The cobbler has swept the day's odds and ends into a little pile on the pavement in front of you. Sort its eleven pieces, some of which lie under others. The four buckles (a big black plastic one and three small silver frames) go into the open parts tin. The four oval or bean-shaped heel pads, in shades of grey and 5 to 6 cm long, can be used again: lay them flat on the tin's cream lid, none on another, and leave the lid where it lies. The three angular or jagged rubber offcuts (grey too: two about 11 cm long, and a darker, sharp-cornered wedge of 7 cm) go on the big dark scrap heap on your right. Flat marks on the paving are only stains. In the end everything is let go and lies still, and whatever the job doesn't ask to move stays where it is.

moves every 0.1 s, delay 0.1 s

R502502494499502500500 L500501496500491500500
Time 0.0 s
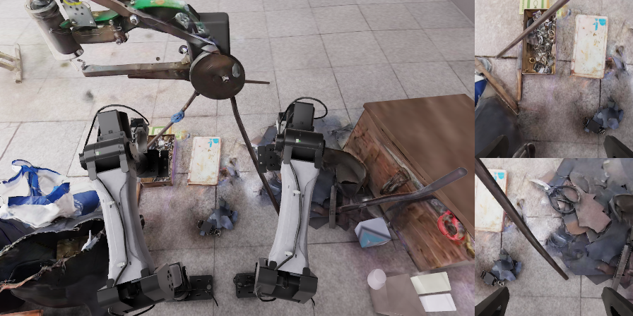C556 R525653351499590544600500501092 L433654346496590544600501508092

R503505487498504499500 L500503491501482500500
R510518483495508499500 L507517485498470497490
R516528480493511499500 L515528480496461495490
R522540476490515499500 L524542473491454493484
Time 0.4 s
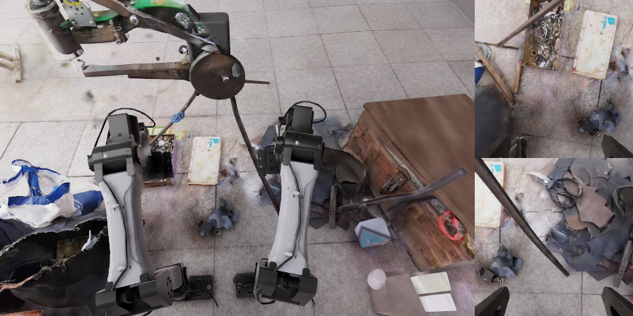C556 R525657348499592540600501500092 L436658344492591540597499523086

R525547475488518499500 L529551468486449491489
R526550474487518499500 L533557475487447489484
R526549474488518500500 L536559481488447487489
R523544478488516500500 L537560483489449486485
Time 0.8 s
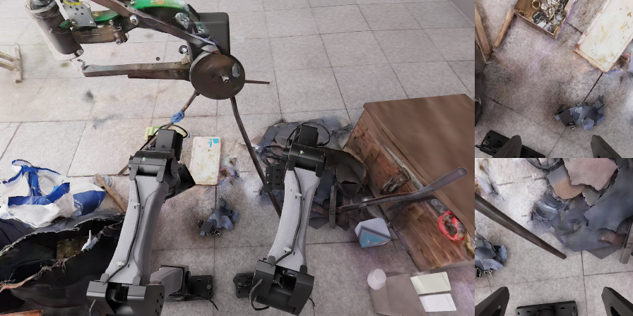C556 R532674339503597523599501484092 L450674337489597522581496559065

R519540481489513501500 L539559485490451486490
R514527487492510501500 L536556485494461487490
R511521490493508501500 L532553485495471489494
R507512494496505500500 L521545486497483494500
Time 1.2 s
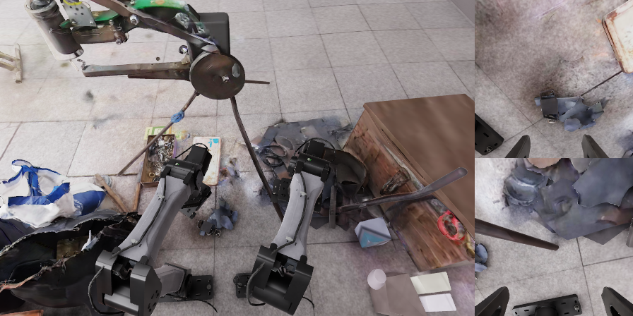C556 R537686334503599511596500473092 L462694332494600508551496586050

R504507495497504500500 L514537488498492498500
R503504495498503500500 L507525490497497500500
R503503495498503500500 L503518489496499501500
R502503495497503500500 L500510491496499501500
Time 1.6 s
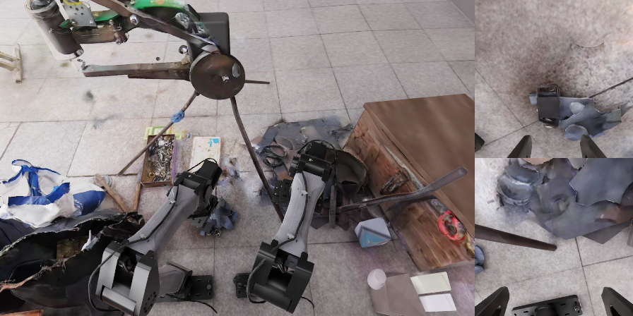C556 R538688334503599510596500472092 L466705329496600506544497590048

R501503495497503500500 L499507491496499501500
R502503495497503500500 L499505491496499501500
R502503495497503500500 L498505490496499501500
R501503495497503500500 L498505490496500501500
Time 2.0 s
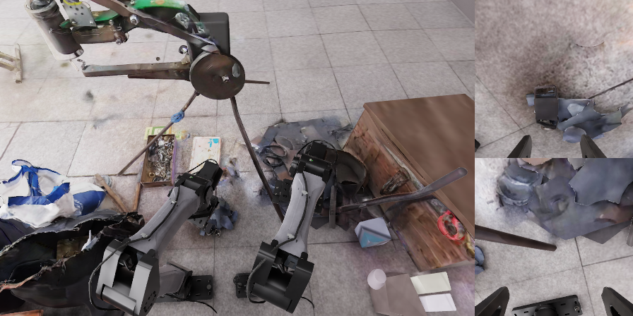C556 R538688334503599510596500472092 L467706330497600506544496590048

R501503495497503500500 L498505489495500501500
R502503495497503500500 L498504490495500501500
R502503495497502500500 L498503490495500501500
R501503495497502500500 L498503490496500501500
R501503495497502500500 L498503490496500502500
R502503495497502500500 L498503490496500502500
R501503495497502500500 L497503490496500502500
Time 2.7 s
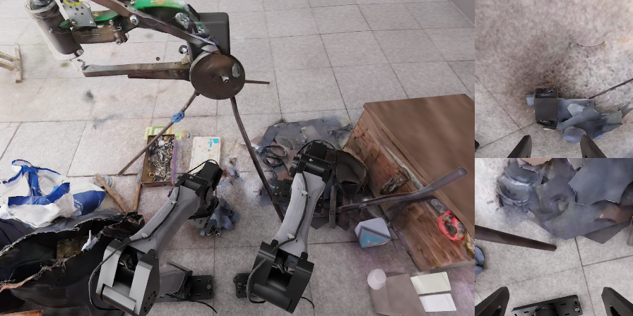C556 R538688334503599510596500471092 L467706330497600506544496590048

R501503495497502500500 L497503490496499502500
R501503495497502500500 L496503490496499502500
R502503495497502500500 L496504490496500502500
R501503495497502500500 L494510490495501502500
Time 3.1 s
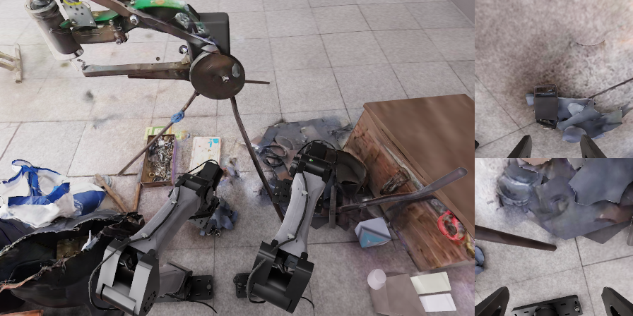C556 R538688334503599510596500471092 L467706330497600506544496590048

R501503495498502500500 L492517489495502502500
R501503495498502500500 L492525491497501501500
R501503495498502500500 L494530494
R501502496498502500500 L495529495
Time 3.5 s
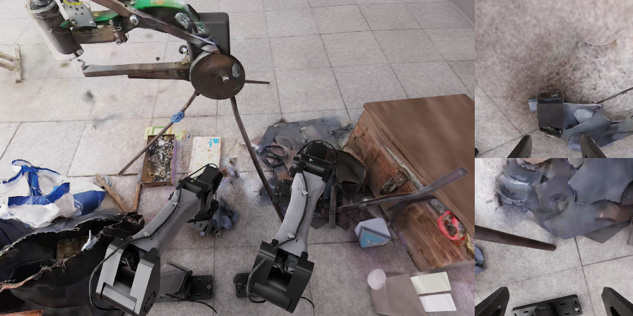C556 R538688333503600509596500471092 L466711328496600505544497590048

R501502496498502500500 L496527496
R501502496498502500500 L496523495498500500500
R501502496 L496521493497500501500
R501502496 L496516492496501501500
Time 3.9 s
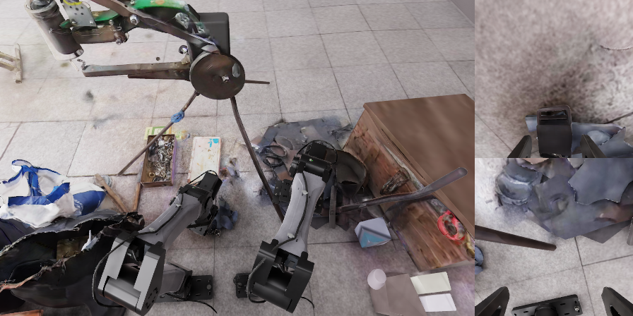C556 R538688333503600509596500471092 L465719328496600505544497590048

R501502496 L495513490495501502500
R501502496 L497507491496500501500
R500501497 L498503492496499501500
R500501498 L498502491496499501500
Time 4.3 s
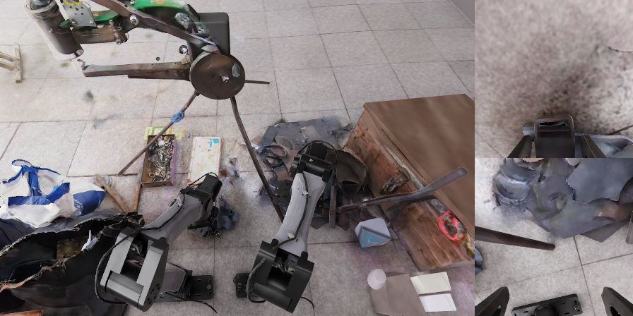C556 R538688333503600509595499470092 L465722328496600505544497590048

L497502491496499501500
L497502491496499501500
L497502491496499501500
L497502491496499501500
L497502491496499501500
L497502491496499501500
L497502491496499501500
L497502491496499501500
L497502491496499501500
L497502491496499501500
L497502492496499502500
L497502492496500502500
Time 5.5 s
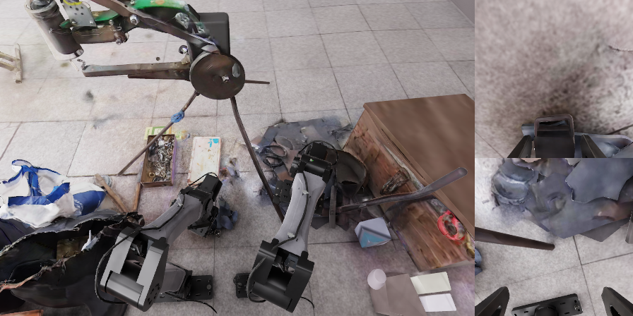C556 R538688333504600508595499470092 L466722328497600505543497590048

L497502492496500502500
L497501493497500501500
L497501493497500501500
L497501493497500502500
L497501493497500502500
L497501493497500502500
L496501493497500502500
